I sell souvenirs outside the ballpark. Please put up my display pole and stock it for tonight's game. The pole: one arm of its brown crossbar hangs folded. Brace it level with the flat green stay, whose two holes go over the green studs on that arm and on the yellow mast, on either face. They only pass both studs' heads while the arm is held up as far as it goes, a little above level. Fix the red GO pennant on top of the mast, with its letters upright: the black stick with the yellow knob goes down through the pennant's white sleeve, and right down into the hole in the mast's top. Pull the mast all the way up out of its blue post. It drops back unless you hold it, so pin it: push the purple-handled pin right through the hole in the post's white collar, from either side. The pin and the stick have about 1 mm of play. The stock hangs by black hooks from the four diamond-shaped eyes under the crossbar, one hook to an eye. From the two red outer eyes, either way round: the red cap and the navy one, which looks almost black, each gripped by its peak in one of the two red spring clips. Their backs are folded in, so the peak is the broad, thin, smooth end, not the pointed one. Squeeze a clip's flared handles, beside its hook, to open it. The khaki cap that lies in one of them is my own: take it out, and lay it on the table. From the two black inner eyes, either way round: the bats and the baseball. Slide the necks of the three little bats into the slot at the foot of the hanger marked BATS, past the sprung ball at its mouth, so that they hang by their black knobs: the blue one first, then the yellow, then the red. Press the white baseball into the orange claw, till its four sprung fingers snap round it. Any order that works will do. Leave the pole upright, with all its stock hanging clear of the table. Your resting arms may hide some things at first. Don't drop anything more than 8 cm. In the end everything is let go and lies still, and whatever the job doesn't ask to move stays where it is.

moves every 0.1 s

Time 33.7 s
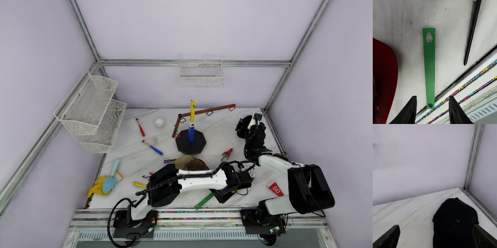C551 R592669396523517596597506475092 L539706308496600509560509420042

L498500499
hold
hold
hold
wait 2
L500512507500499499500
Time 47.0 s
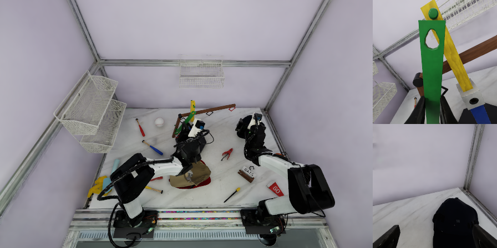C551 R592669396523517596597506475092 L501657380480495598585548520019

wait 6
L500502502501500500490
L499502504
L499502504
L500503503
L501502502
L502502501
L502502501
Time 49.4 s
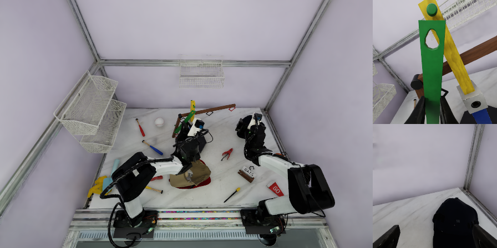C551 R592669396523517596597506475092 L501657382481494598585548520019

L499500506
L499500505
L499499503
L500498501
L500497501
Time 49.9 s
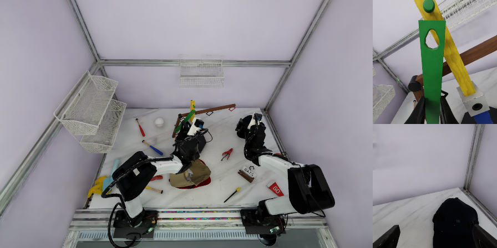C551 R592669396523517596597506475092 L500658384482494598585549519019

L499498501
L499498501
hold
hold
hold
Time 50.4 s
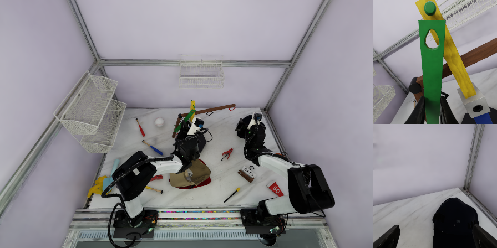C551 R592669396523517596597506475092 L500657384481494598585549519019

hold
hold
hold
hold
hold
L492500496497500508490
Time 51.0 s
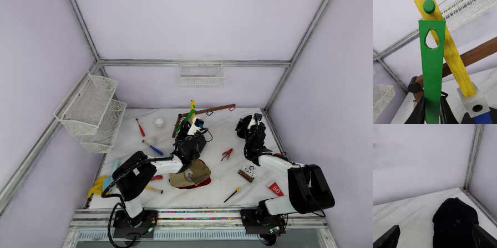C551 R592669396523517596597506475092 L500658384481494598585549519019

L485501493495500516490
L480498491493500524490
L479494490492500528490
L484486492491501531490
L488480494491501533490
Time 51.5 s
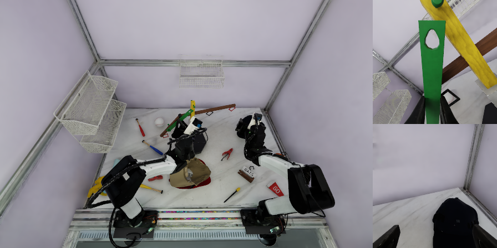C551 R592669396523517596597506475092 L494654382481497598571569516019

L491480494491502534490
L494480495491502534490
L500479494491501534490
L505477492491500533490
L508476496492501528490
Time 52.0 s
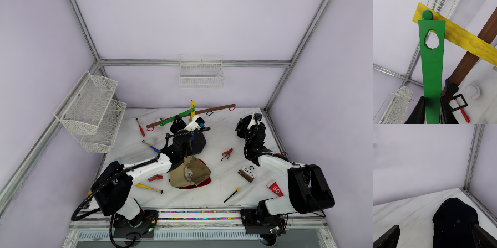C551 R592669396523517596597506475092 L492646381483500598541591507019

L509475500494501523490
L506482500496501516490
L503490498498501510490
L502499497498501507490
L501500496499501505490
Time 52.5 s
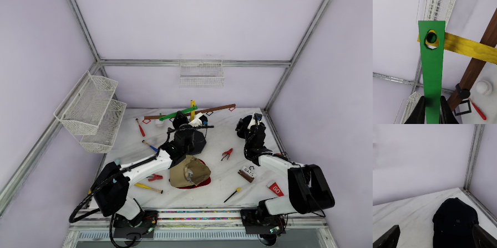C551 R592669396523517596597506475092 L494641382483502598527596503019

L501498496500501503490
L501497496
L501497496
L500497497
L500498497
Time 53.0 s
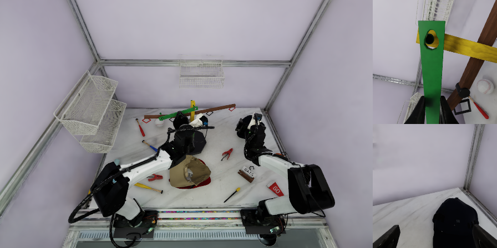C551 R592669396523517596597506475092 L494640382483502599525597502019

L499499498
hold
hold
hold
hold
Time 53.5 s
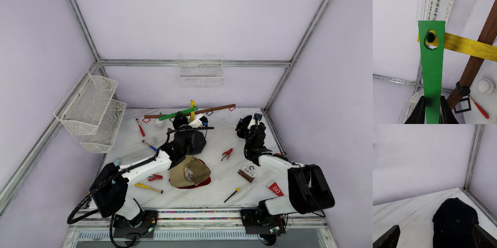C551 R592669396523517596597506475092 L494640381483502599525597502019

hold
hold
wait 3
L501500502500499499490
L502500503500497499490
L502500503
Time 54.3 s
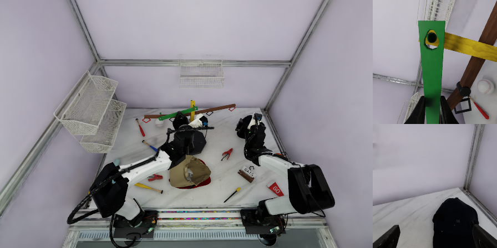C551 R592669396523517596597506475092 L494640381483501599525597503019

L503499503
L503499504
L503499504
L503499503
L503499503
L503499503
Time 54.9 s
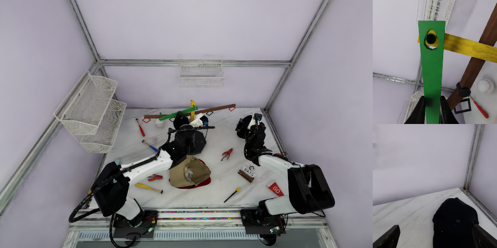C551 R592669396523517596597506475092 L494640382482501598525597503019

L502499502
hold
hold
hold
hold
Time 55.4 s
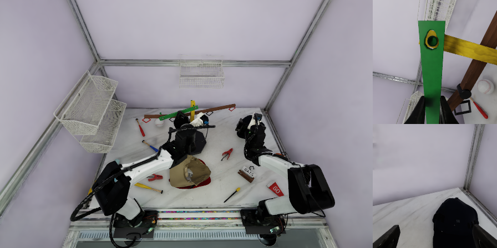C551 R592669396523517596597506475092 L494640382481501598526597504019

L499500502
L497501505499498500490
L496501505
L497502504
L496504502
L496504502
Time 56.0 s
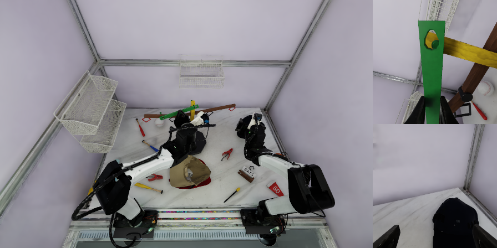C551 R592669396523517596597506475092 L495639383481501598528596505019

L496504502
L496504502
L496503502
L497502501
L498501501
